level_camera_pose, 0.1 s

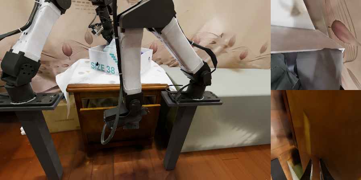R -6 425 480, -11 71 70, -11 -71 70, 12. L -130 137 850, 25 91 32, 22 -38 90, 41. Camera 523, 3 49 87, 100 -6 0
R498606370489571570489429570012 L467534462525591532522462590041

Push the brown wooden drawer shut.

R494603382487568572486426566010 L467542462522593531523464590036
